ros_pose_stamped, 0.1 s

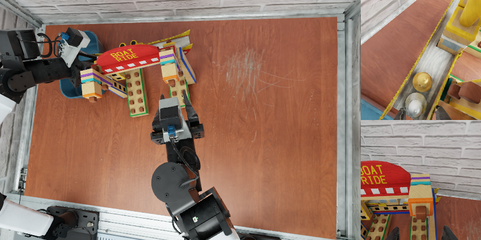R 399 -91 284, 96 24 -17, 23 -97 -7, 44. L 524 180 160, 45 -51 -74, -73 -68 3, 29. Camera 318 -181 696, 9 17 -98, 7 -98 -17
right_pose: {position: {x: 0.3987, y: -0.0908, z: 0.2836}, orientation: {x: -0.762, y: -0.066, z: -0.636, w: 0.102}}
right_gripper: {position: 0.0437}
left_pose: {position: {x: 0.5237, y: 0.1796, z: 0.1601}, orientation: {x: 0.857, y: -0.365, z: 0.328, w: 0.157}}
left_gripper: {position: 0.0287}

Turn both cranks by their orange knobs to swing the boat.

right_pose: {position: {x: 0.3987, y: -0.0908, z: 0.2834}, orientation: {x: -0.763, y: -0.066, z: -0.635, w: 0.102}}
right_gripper: {position: 0.0442}
left_pose: {position: {x: 0.5098, y: 0.1972, z: 0.2023}, orientation: {x: 0.849, y: -0.371, z: 0.346, w: 0.151}}
left_gripper: {position: 0.0295}
